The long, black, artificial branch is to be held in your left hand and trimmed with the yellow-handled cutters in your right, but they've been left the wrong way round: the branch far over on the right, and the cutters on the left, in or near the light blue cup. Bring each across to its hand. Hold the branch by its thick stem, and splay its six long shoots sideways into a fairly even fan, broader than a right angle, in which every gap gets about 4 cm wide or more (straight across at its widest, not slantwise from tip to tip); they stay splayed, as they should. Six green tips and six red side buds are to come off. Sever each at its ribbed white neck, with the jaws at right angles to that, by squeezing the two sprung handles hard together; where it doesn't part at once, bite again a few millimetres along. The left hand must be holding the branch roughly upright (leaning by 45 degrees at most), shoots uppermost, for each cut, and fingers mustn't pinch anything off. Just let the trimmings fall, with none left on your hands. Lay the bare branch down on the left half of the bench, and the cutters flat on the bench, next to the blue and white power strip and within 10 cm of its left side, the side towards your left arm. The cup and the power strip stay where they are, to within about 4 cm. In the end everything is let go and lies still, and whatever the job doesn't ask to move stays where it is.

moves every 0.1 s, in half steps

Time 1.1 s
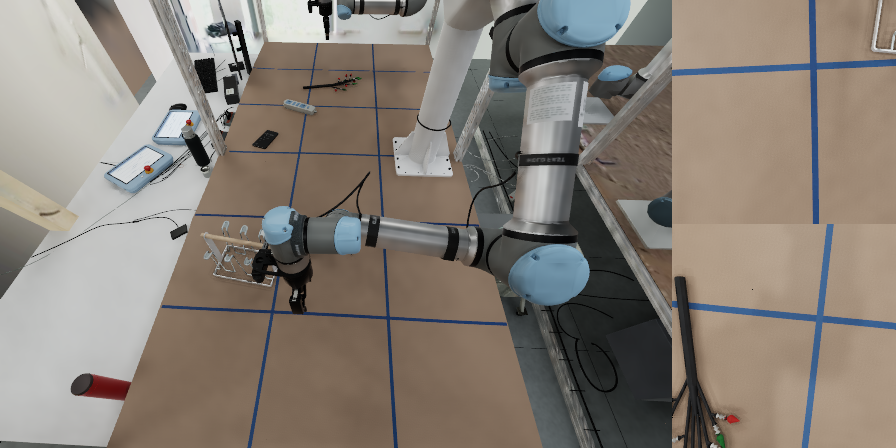C556 R484704725503600497494503600088 L474700326507599490509509599087

R499504494500486500469 L510506515500494502486
R497510486500474500469 L517510532500488502486
R495518472500446502469 L535522567499476506486
R492526459500424502490 L550530598499464508490
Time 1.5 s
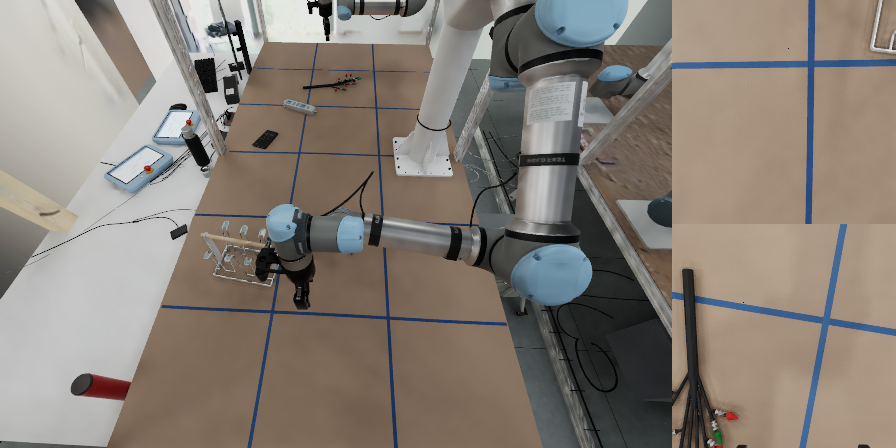C556 R484705723503600498484503599067 L476702330507599490504509599073

R489532451500406502482 L562538621497456510500
R488536443500394504500 L571544636497450512500
R488538441500388504500 L576546643497448512500
R488538439500384504500 L579546647499446514500
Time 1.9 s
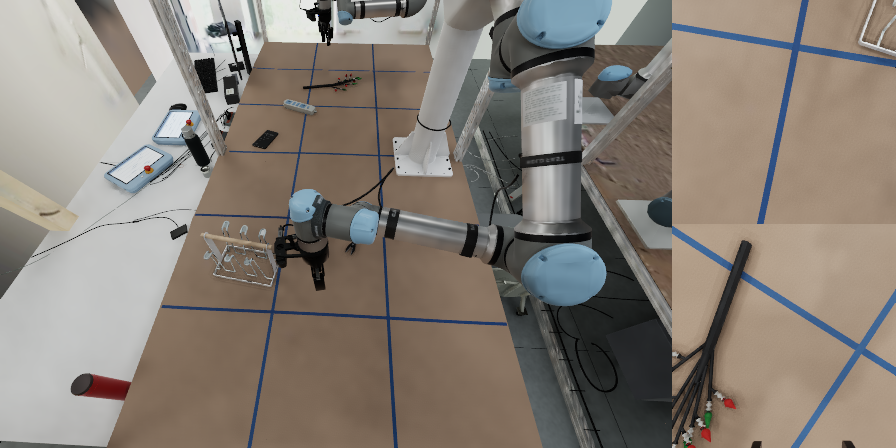C556 R483710717502600499445502584057 L484707345504599490484511598073

R488538439500384504500 L579546649499446514500
R488538437500384502500 L579546649499444514500
R488540437500384502500 L579546651499444514500
R488540437500384502500 L581548651499444514500
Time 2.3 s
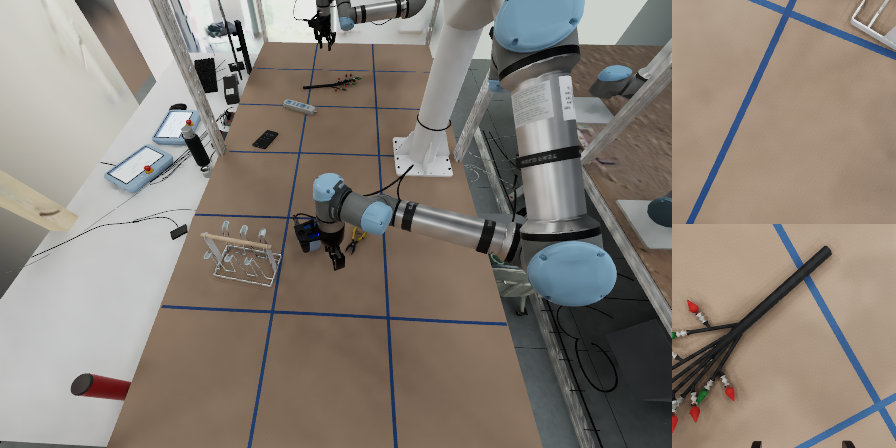C556 R481714710502600500412502548057 L494713363501599490461510592073

R486538437500382502500 L581548651497444514500
R486538437498382504500 L581548651497444514500
R486538439498382502500 L581548649497444512500
R486540441498384502500 L581546649499446512500
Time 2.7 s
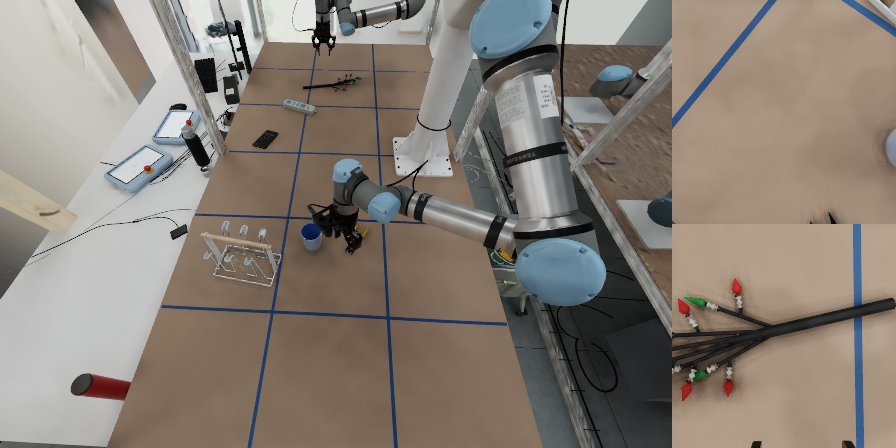C556 R480719703501600500400501501057 L503719381498599488440509580073

R486538443500384502500 L581546649499446514500
R489538445500384502500 L581546649499446514500
R489538445500384500500 L581548651499444514500
R489538445500382500500 L579548651499444514500
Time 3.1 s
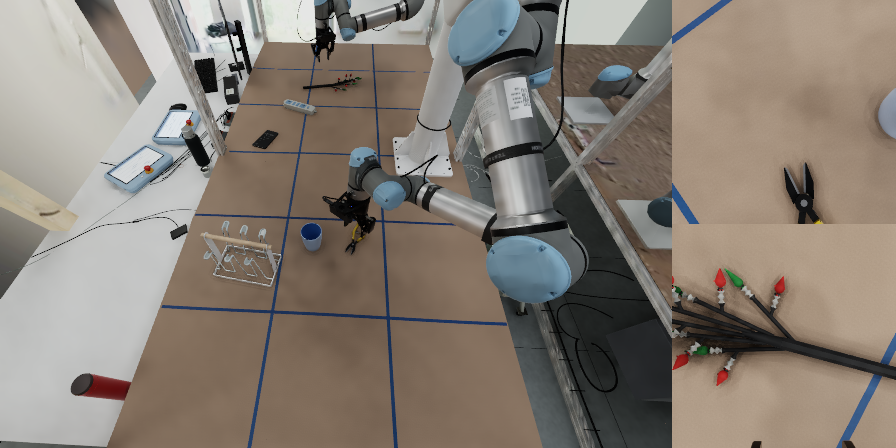C556 R478724696500600500411500454057 L513725398495599486423505564073

R489538445500382500500 L576550645499446512500
R489538445500382500500 L572552638499450512500
R489538447500384500500 L557564607499462510500
R489538447500384500500 L542576578501472508500
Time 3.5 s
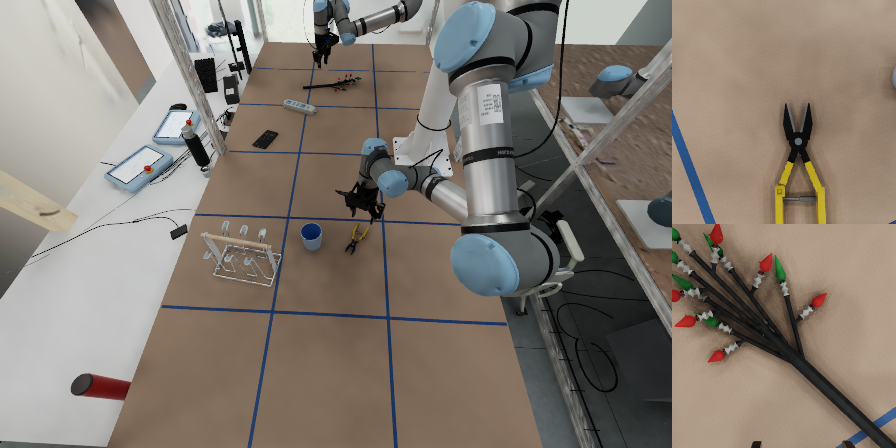C556 R477728690500600500443500418057 L521732414494599485412502547073

R489538447500384500500 L525574548500484504500
R489538447500384500500 L514570525500490502500
R489550453500394500500 L506550516
R492560461500406500500 L503532508
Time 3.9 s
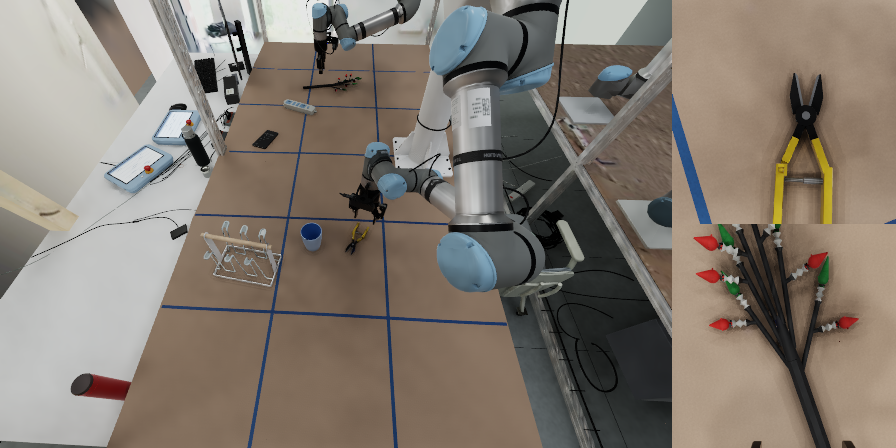C556 R476733684500600500487500401057 L524740418493599484409501542073

R493564473500428500500 L501518506
R496564482500448500500 L500508504
R497548490500468500500 L500504502
R497532494500482500500
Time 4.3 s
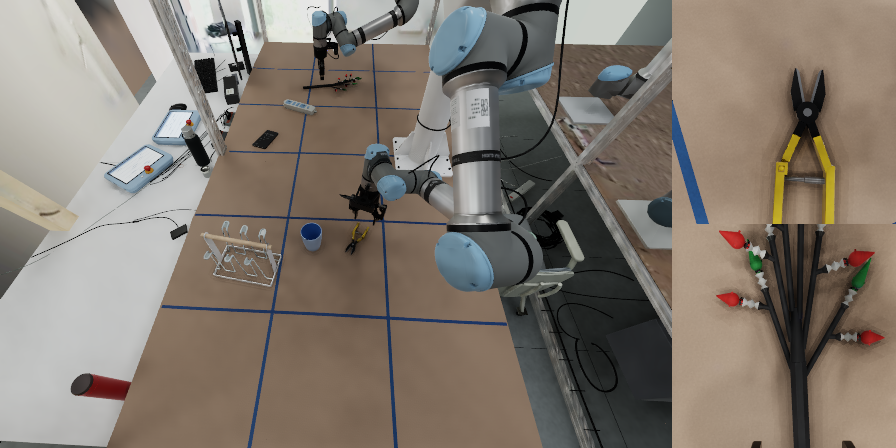C556 R475740681500600500511500401057 L524741419493599484409501542073

R500518496500490500500
R500508496
R500504498
hold
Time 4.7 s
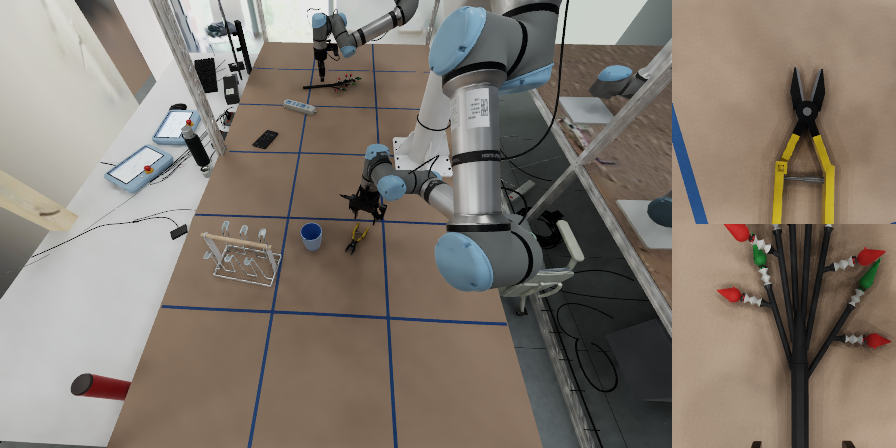C556 R475742681500600500515500401057 L524741419493599484409500542073

hold
hold
hold
R500508500500500500490 L493510495500504500500
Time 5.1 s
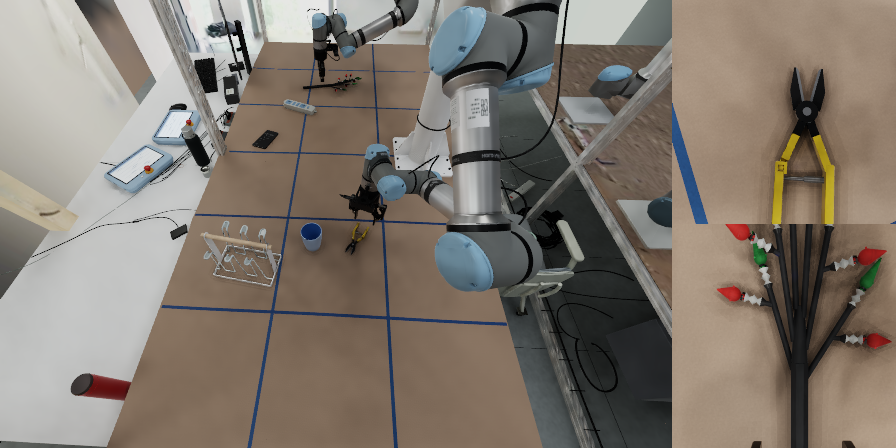C556 R475742681500600500515500401057 L524741419493599484409500542073

R502518500500500500490 L489522489500506500500
R502532500500500500490 L482536484500510500500
R504542500 L478548480500512500500
R502546500 L480554482500510500500
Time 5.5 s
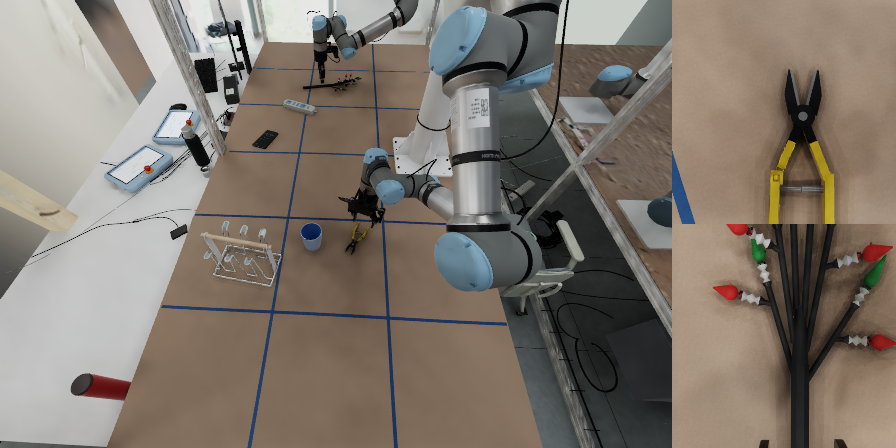C556 R476745681500600500516500401047 L522745417493599485411500545073

R502548500 L484556483500506500500
R500542500 L489550487
R500536500 L493546489
R500526500500502500460 L495534492500500500471
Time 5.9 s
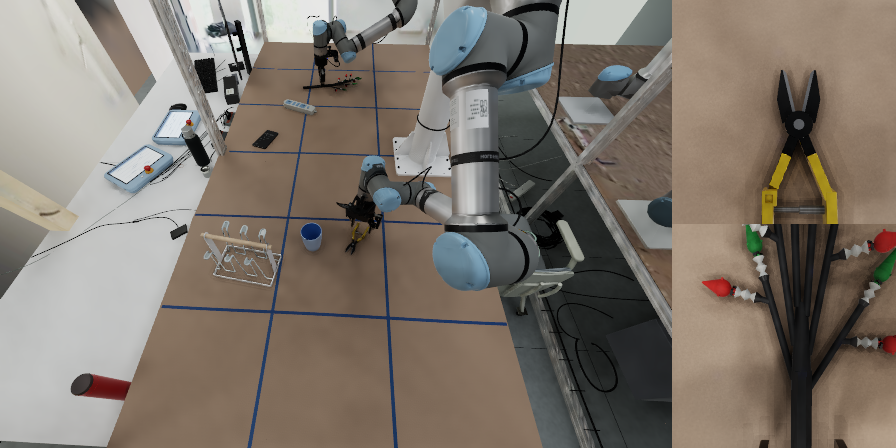C556 R476750681500600500516500401047 L521751415492599485411500546073

R500518500500502500460 L498524496500500500471
R500512500500502500460 L500516498500500500471
R500510500 L500510498
R500508500500500500466 L500508498500500500486
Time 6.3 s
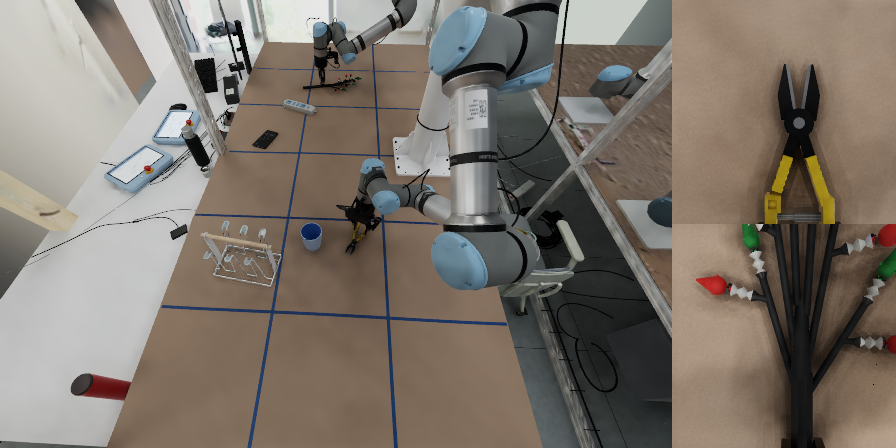C556 R476752681500600500515500401017 L520753415492599485411500546045

R500506500500500500481 L500508498
R504494502500500500486 L502498498
R504486502500500500486 L502490498
R504454502500500500486 L502456498498500500474
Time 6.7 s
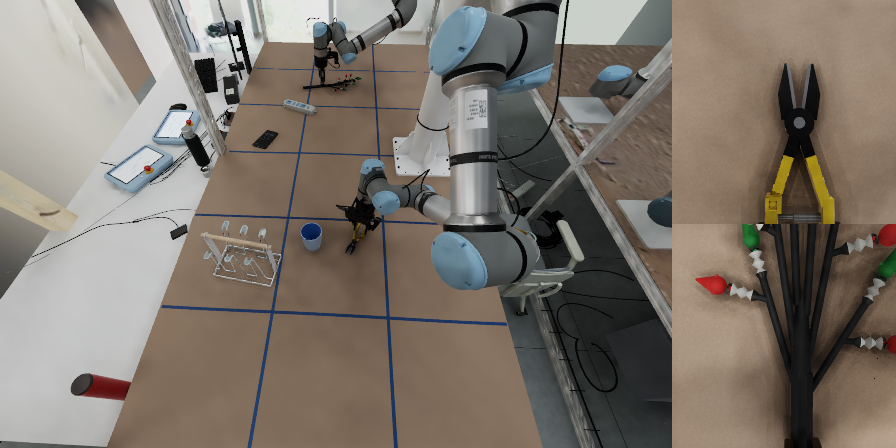C556 R476752681500600500515500401015 L521753415492599485411500546045

R502420502 L502426498498500500474
R500378504 L500388498500500500474
R500348504 L500362496
R500350502 L500366496500500500489
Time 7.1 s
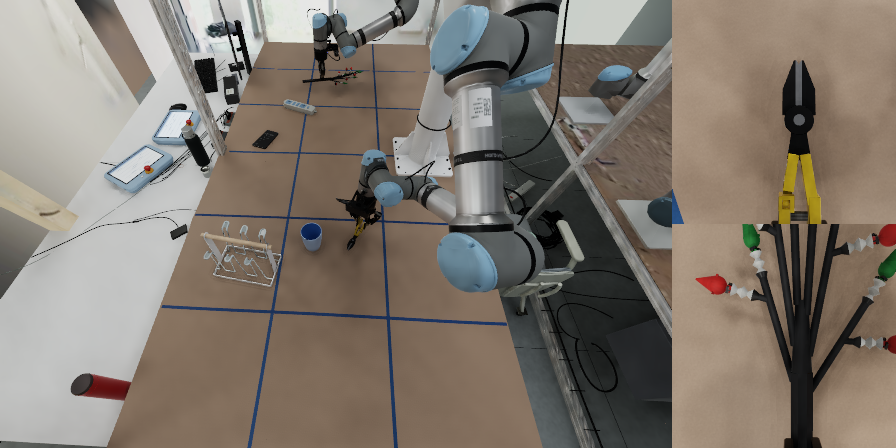C556 R476740681500600500516500401015 L521742415492599485411500546027

R502362502 L500378496500500500491
R502400502 L500414498500500500491
R502436502 L500446498500500500491
R500464502 L502470498
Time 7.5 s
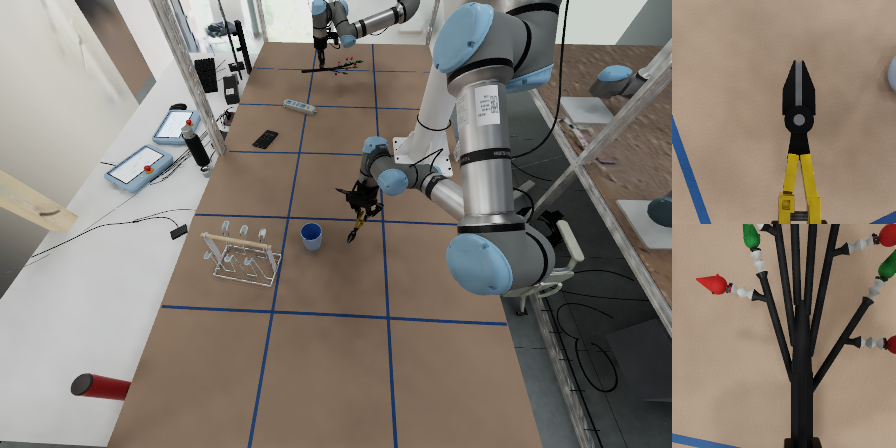C556 R476727681500600500516500401015 L520731415492599485411500546027

R500480502 L502484498
R500490502 L502492498
R500492502 L500496498
R500496502
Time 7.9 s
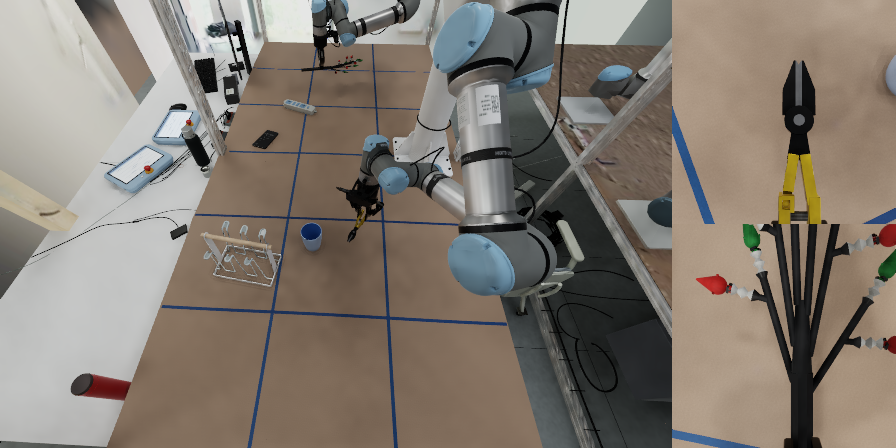C556 R476725681500600500515500401015 L521729415492599485411500546027

hold
hold
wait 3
R505484487497510506490 L488494519500506500490
R507466473495518513490 L474486539500512500490
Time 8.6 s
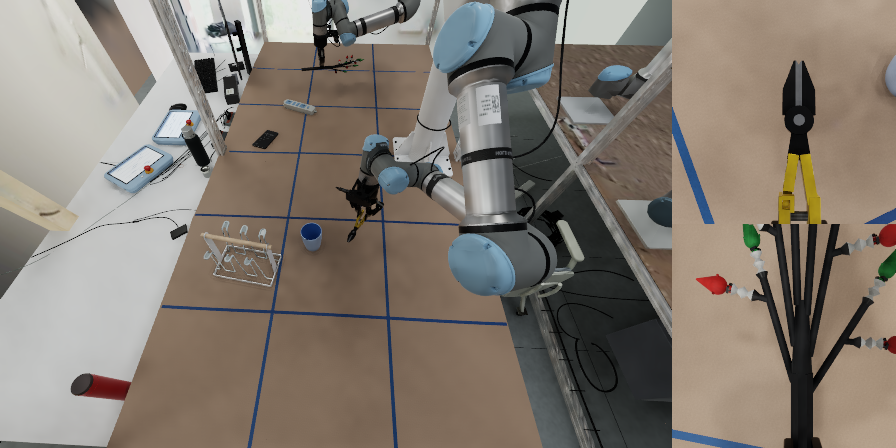C556 R476724681499600500514500401015 L520729415492599485412500547027

R515436444486538523490 L445472580500524500490
R518412420479556532490 L421460612502534498490
R522398399469568535490 L403452638502542498490
R525388387461576538490 L390448653502548498490
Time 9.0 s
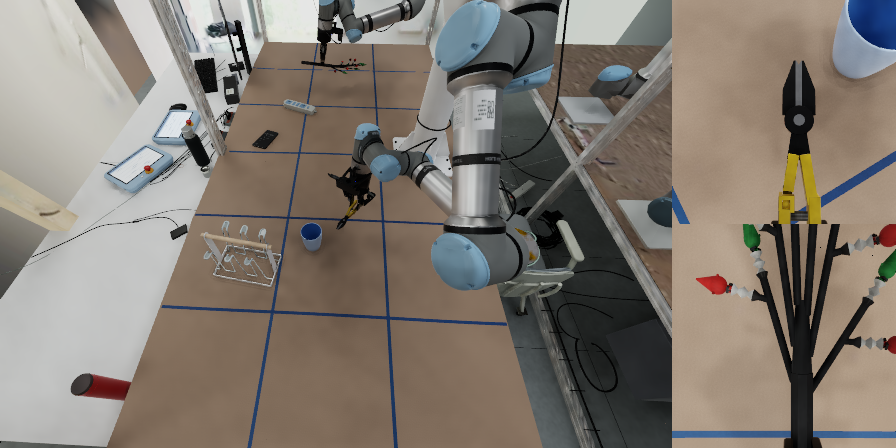C556 R478715673487599494494493400015 L512725427491599486418500558027

R527386383451578535490 L385456662500548500490
R529384381443576534490 L382466668500548500490
R529388381436574528490 L380482670500546500490
R529390381430572523490 L378494673500546500490
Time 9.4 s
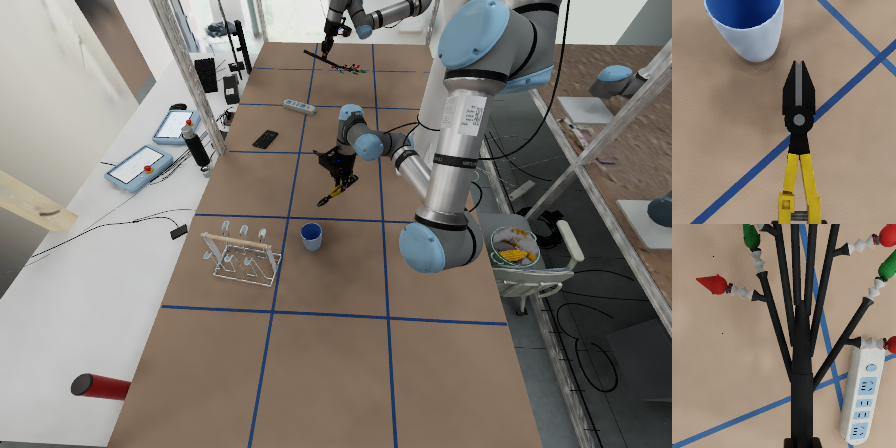C556 R481701659468593480466469411015 L498721447489599489432501573027

R529394383423566516490 L376504675500544498490
R529398383419562510490 L376510675502544498490
R529400385414558504490 L376512675502544498490
R529404387411554499490 L376514675502542500490
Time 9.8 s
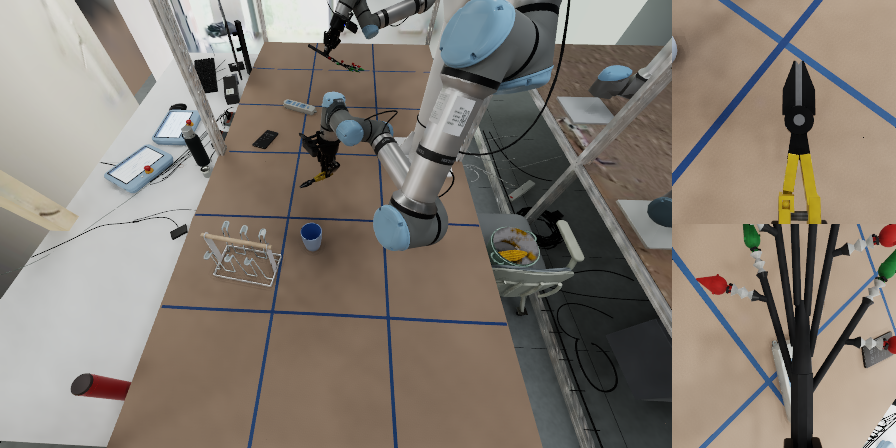C556 R484689645455581462447441438015 L483722468488599491446501584027

R529408389409548491490 L377514677502542500490
R530410391406542487490 L377514677500542500490
R530414393404536481490 L377514677500544500490
R530418397403532477490 L377514677500544500490
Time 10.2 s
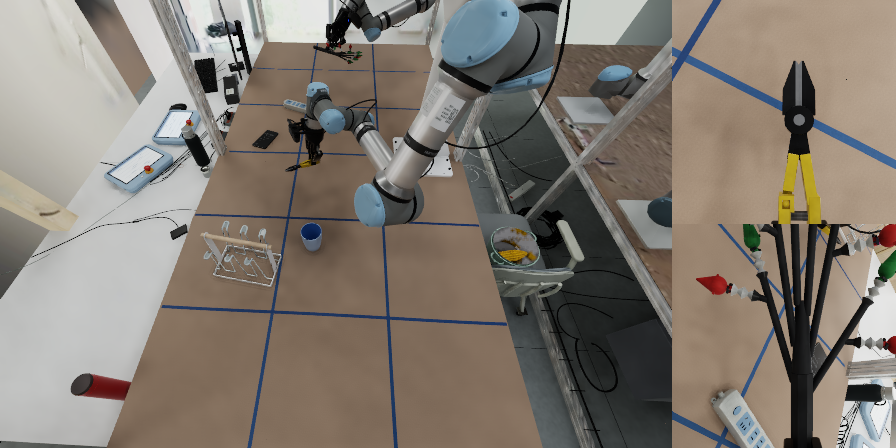C556 R487678632448564443436427476015 L469725489486599494462501593027

R530420397403526471490 L384522674500540500490
R528422397402520467490 L394530673502534500490
R528426397404514463490 L414550667502524500490
R528428399404508459490 L431568661502516500490
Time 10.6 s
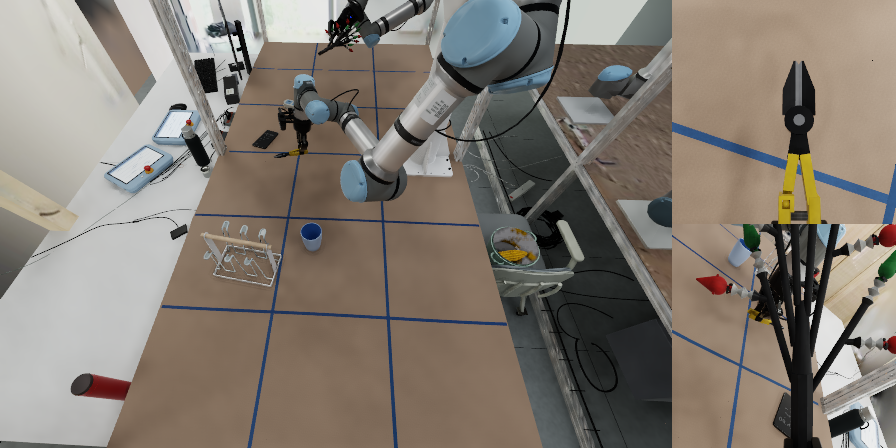C556 R490669621448546428428431508015 L457728507486599496475501597027

R528430399405502457490 L445582658500508500490
R528432399405498453490 L457594657
R528434399407490451490 L467600634
R529434401409486451490 L477604611
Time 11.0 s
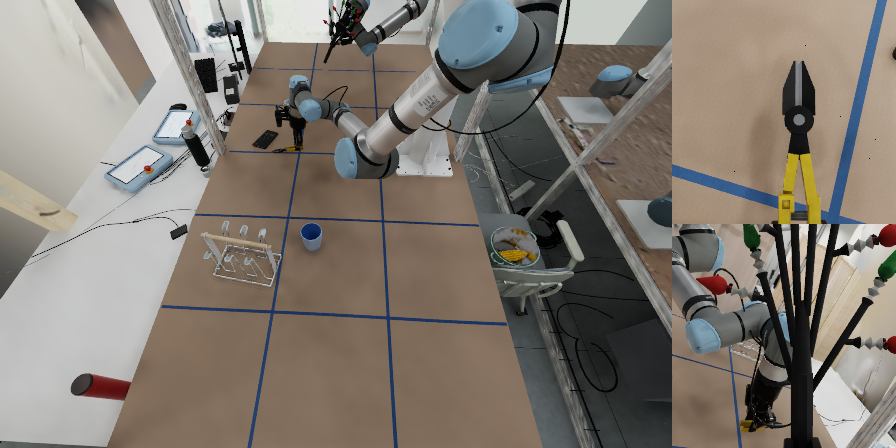C556 R493660607455520413416457534015 L449739527486599496478501598027

R530436399411478450490 L485596576
R530436399413474450490 L495590549
R527446411424474459490 L499570528
R523454423436474466490 L502552516
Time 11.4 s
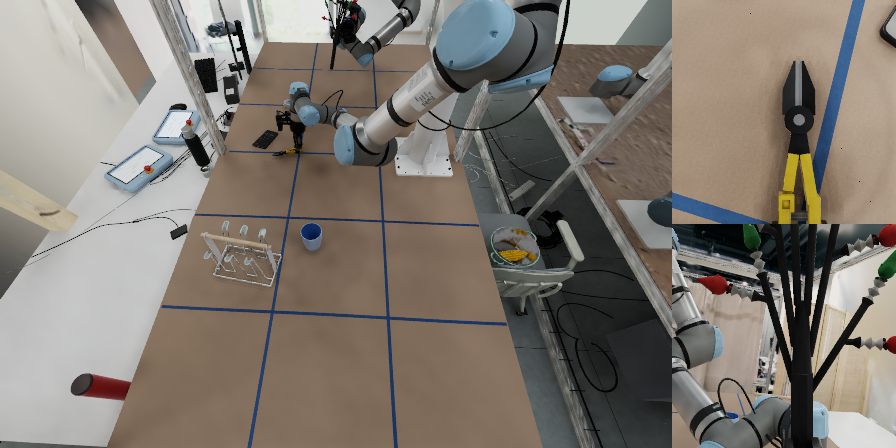C556 R497652595464495407408487536015 L448750533486599496478501598027

R517470448455482476490 L503534510
R511482467472488485490 L503520508
R506492481485492491490 L503510506
R503496490493496495490 L504508504
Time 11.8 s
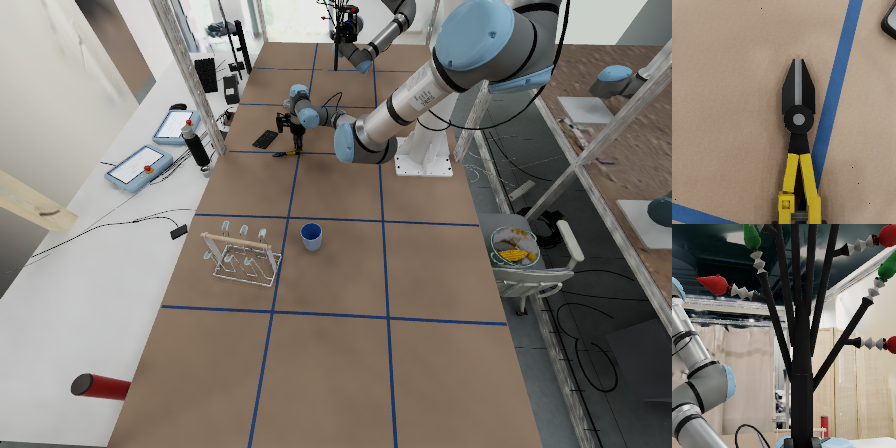C556 R498649590469483406405499531015 L447753534485599496478500598027

R501500494 L504506502
R500500496 L506506501
L506506501
L506506501
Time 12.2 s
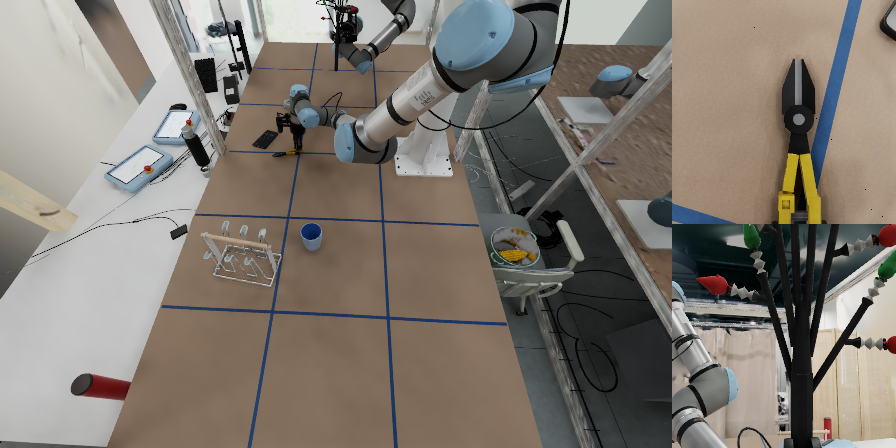C556 R498649590470483406405500530015 L447753534485599496478500598027

L506506501
L506506501
L506506501
L504502500500500500539
L502498500500500500539
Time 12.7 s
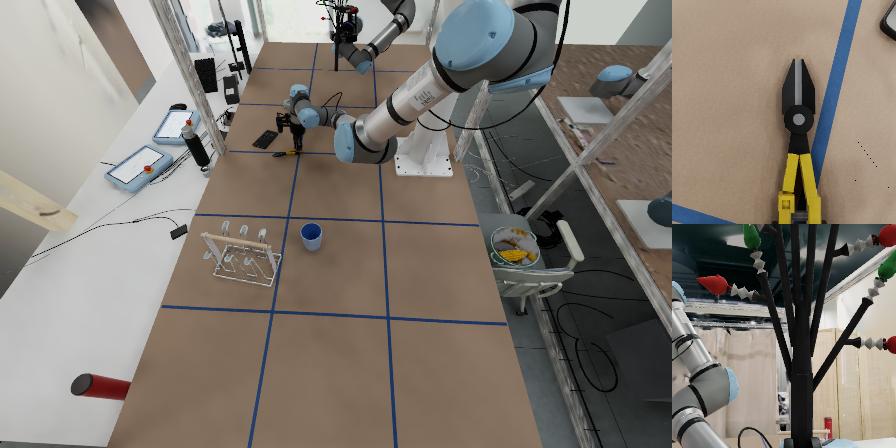C556 R498649590470483406405501530015 L447753534485599496478500598027

L504498500500500500539
L506500499500500500539
L506498501500500500527
L506500501500500500513
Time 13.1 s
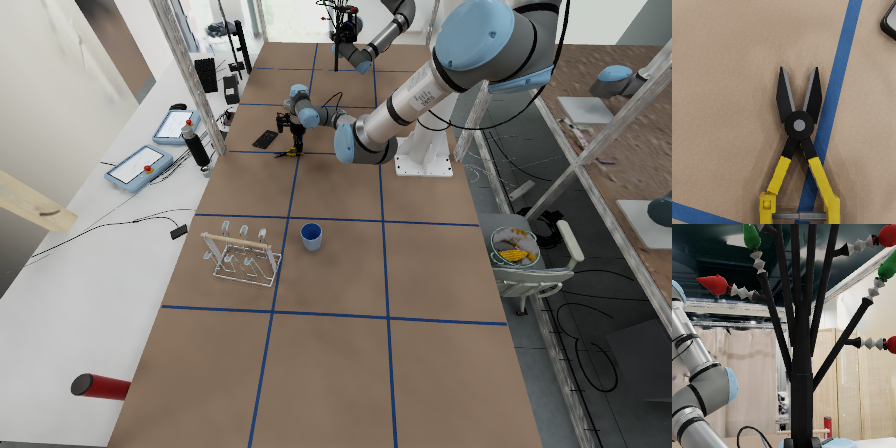C556 R498649590470483406405500530015 L447752534485599496478500598066

L508494501
L510486501
L514464501
L518444498
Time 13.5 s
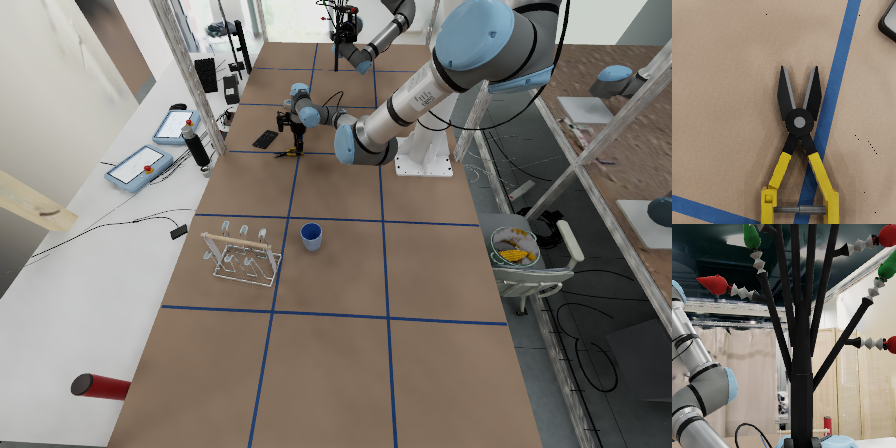C556 R498649590470483406405500530015 L448751534485599496478500598066

L522418478507512507490
L526396457515524513490
L529380427526542524490
L535368404533556531490
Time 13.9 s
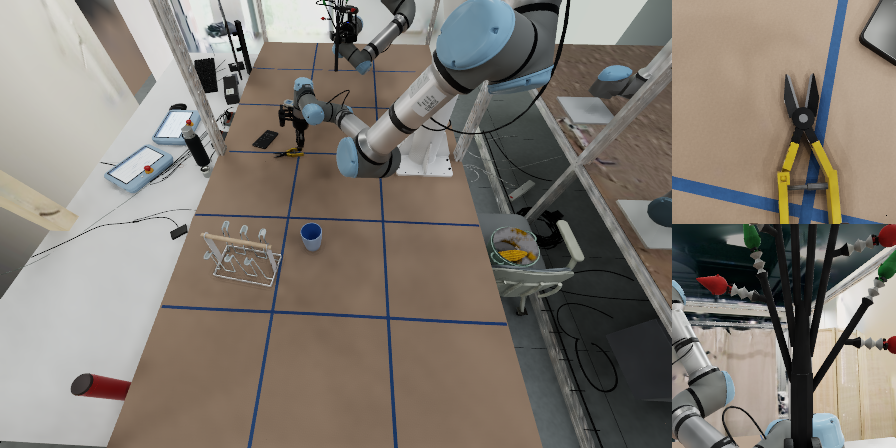C556 R498649590470483406405500530015 L451740530481598503487494599056

L539362388540564536500
L541356380542570540500
L544352375544572542500
L544352375546574542500
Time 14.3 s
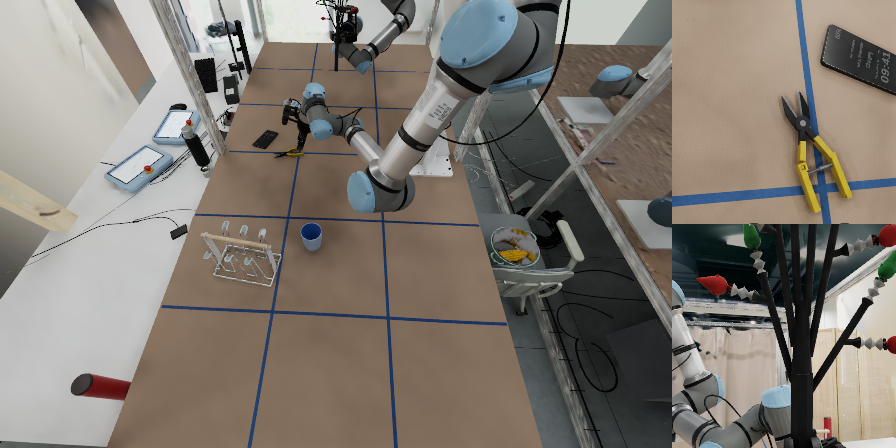C556 R498649590470483406405500530015 L456724516470592527517477596056

R500496484 L546350375546574542500
R501494470 L548350375546576544500
R500494434 L553356400546576544500
R498498402 L559362428546576544500
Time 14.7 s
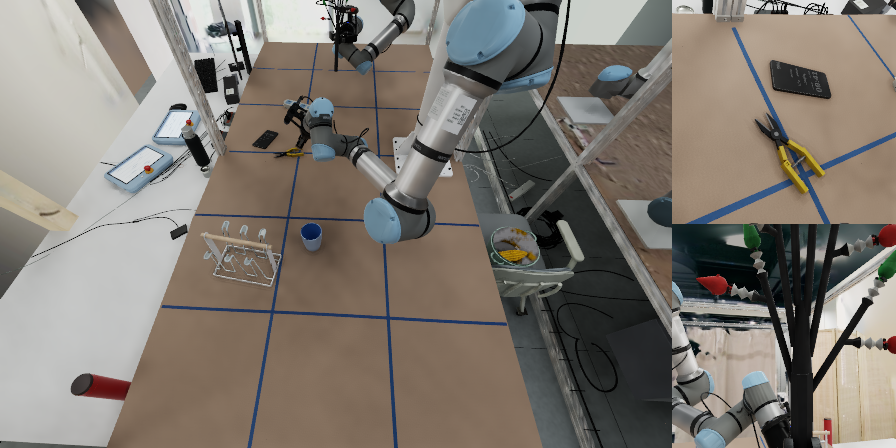C556 R498648587470483406405500531015 L461706502468578554550466579056

R496500376 L567372469546576544500
R495502362 L573380503546576544500
R496504352 L575386527546576544500
R495504350 L576392539546576544500
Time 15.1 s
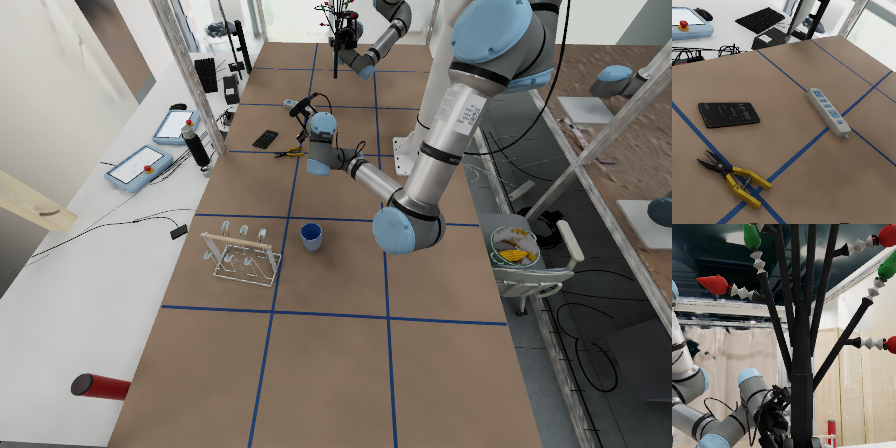C556 R497648571470483406405500531015 L469691501477560577578464551056

R495504348 L577394545546576544500
R495506346 L579392549546576544500
R493508346 L579394551546576544500
R493508346 L579394551546576544500
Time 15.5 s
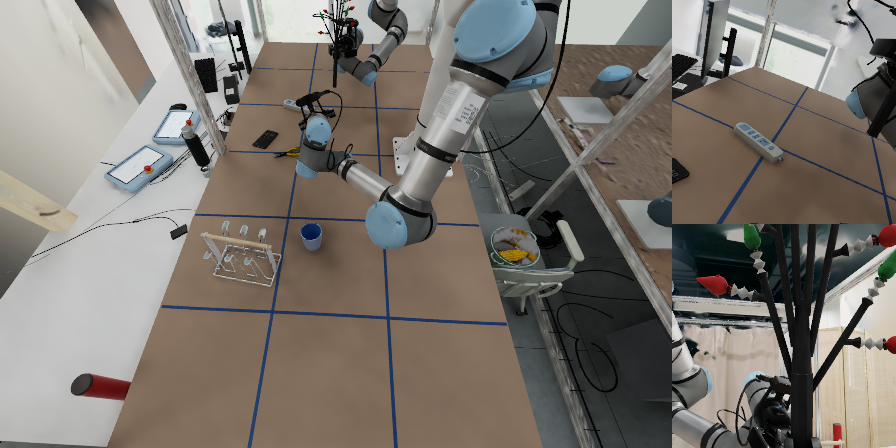C556 R497648553470483406405500531015 L478678507495541591595473517056

R493508346 L579396551546576544500
R493506346 L579396549546576544500
R495506366 L568410542540566538500
R497506386 L560422536535556533500
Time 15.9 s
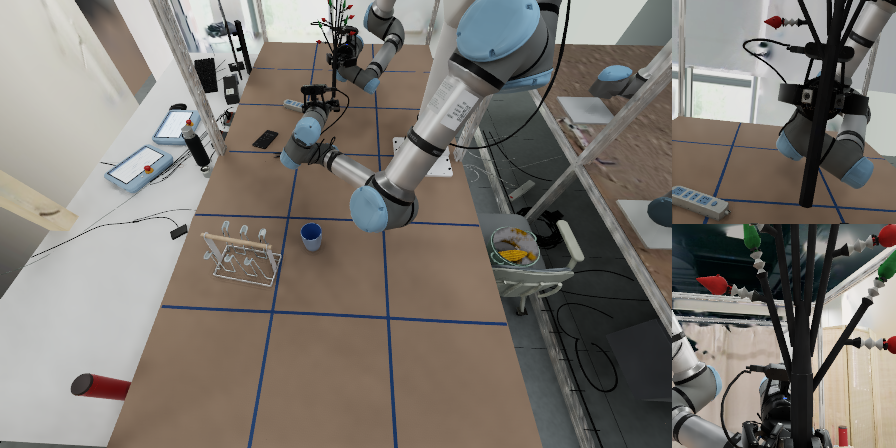C556 R496649535470483406405500531015 L488666513518524595598490483056

R498506420 L541446524524540522500
R499506450 L526466516515524515500
R501506470 L513482509509514507500
R500504484 L506492503504506504500
